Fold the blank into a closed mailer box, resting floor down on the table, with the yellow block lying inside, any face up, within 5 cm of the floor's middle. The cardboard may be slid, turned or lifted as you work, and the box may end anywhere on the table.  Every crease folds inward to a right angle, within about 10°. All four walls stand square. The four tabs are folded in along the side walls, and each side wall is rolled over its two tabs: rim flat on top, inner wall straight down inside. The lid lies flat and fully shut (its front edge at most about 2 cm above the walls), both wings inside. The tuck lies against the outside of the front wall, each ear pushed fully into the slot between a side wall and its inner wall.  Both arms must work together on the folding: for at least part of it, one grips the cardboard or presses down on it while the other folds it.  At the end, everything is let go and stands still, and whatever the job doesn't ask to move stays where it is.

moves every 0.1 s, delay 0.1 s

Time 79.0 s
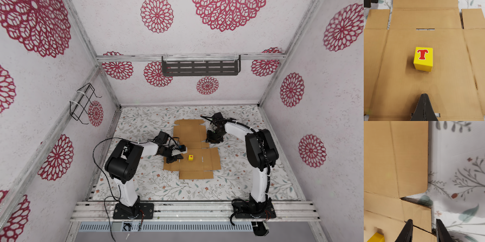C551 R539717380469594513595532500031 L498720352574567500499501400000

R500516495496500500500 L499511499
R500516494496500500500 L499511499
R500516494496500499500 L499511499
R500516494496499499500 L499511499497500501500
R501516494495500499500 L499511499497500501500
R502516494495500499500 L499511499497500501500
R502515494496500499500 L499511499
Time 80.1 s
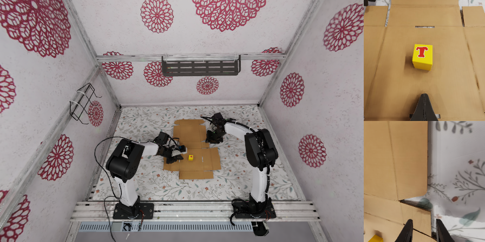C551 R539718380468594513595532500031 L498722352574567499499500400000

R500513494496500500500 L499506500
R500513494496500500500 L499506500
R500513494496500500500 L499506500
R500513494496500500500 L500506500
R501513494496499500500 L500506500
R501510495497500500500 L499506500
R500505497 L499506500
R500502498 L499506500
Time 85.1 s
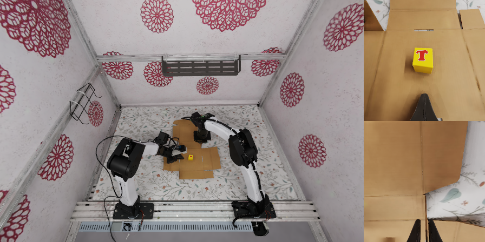C551 R527715378501600508600499500010 L498722353576565498498500400000

R505496500501500496495
R505496500501500496495
R504496501501500497500
R504496501501501497500
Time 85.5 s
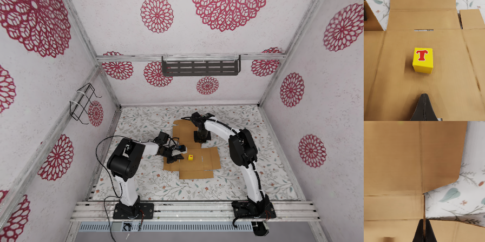C551 R527715378502600508600498501002 L498722353576565498498500400000

R503496501501502497500
R503496501501502497506
R503496501501502497500
R504496501501502497500
R503496501501502497500
R503496501501502497500
R503496501501502497500
R503496501501502498500
R504496501
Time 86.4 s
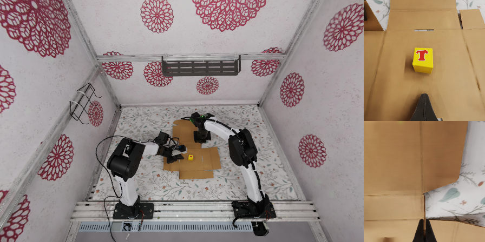C551 R527715377503600508600497502002 L498722353576565498498500400000

R503496501
R503496501
R503496501
R503496501
R503496501
R503497501
R503496501
R502495500507501499500 L500501500
R502494498514500499500 L501502501
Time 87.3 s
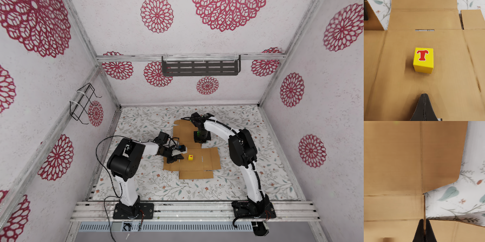C551 R527715377504600508600496500002 L498722353576565498498500400000

R503493495519500499500
R502492496522500500500
R501492496523500500500 L499502500
R500492496523499500500 L499502500
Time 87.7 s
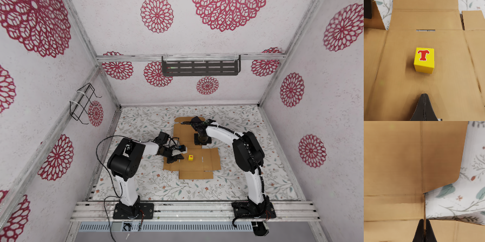C551 R528714375505597524600495498002 L499722353576565498497499400000

R500492496523499500500 L499502500
R500492496523499500500 L499502500
R500493495523499500500 L499502501
R500493495523498500500 L498502501
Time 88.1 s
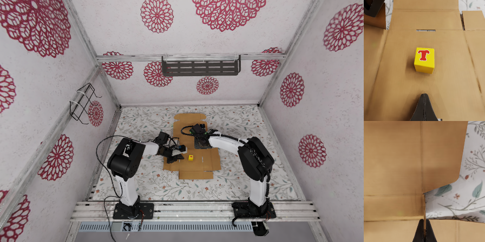C551 R528713373505589545600495497002 L499722353576565498497499400000

R500493494523498500500 L498502501
R500494493523498500500 L499502500
R501494493523499499500 L499502500
R501495493522498499500 L499502500
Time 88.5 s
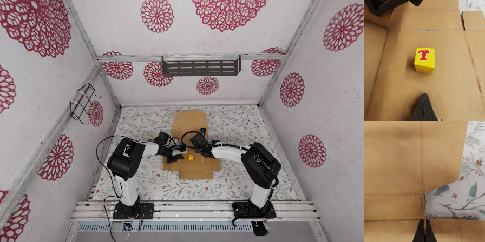C551 R528712371506576564600496496002 L499722353576564498497499400000

R501495493522498499500 L499502500
R501496492522498499500 L499502500
R501495494516498499500 L499502500
R501495497510498499500 L498502501
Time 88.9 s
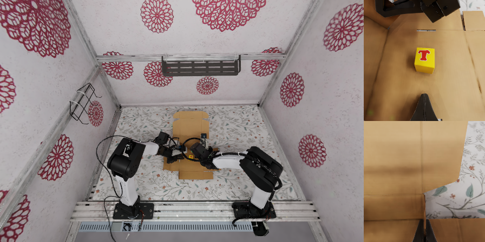C551 R528712369506561579600497495002 L499722353576564498497499400000

R501495499505498498500 L498502501
R500495499504498498500 L499502501
R500495499503498498500 L499502500
R500495499503498498500 L499502500
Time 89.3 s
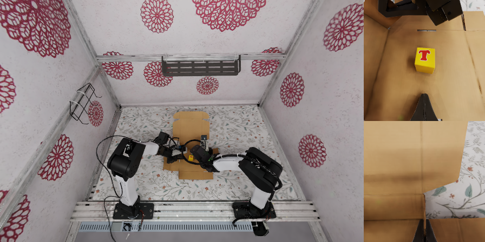C551 R528713368506558581600498495002 L499722353576564498497499400000

R500495499503498498500 L499502500
R500495499503498498500 L499502500
R500495499503498498500 L499502500
R500495499503498498500 L498502501
R500496499503498498500 L498502501
R500496500502498498500 L498502501
R500496500 L499502500
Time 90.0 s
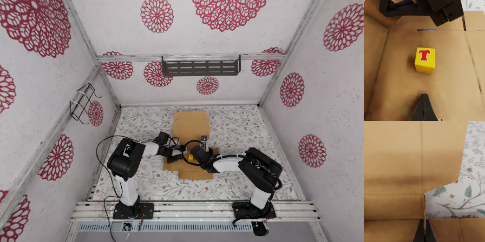C551 R528712368506557582600498495002 L499722353576564498497499400000

R501496500 L499502500
R500496500501498498536 L500501500
R500496500501498498536 L500501501500500500500
R500496501494499500521
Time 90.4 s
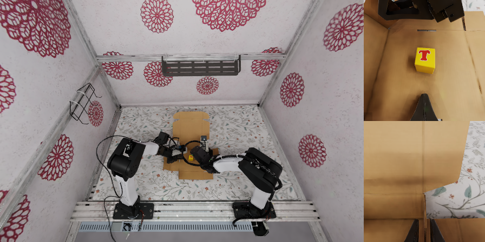C551 R528712368506556582600496496026 L499722353576564498497499400000

R501496502487501501500
R500495502481501502500
R499494502478501504500
R503499499475501503500
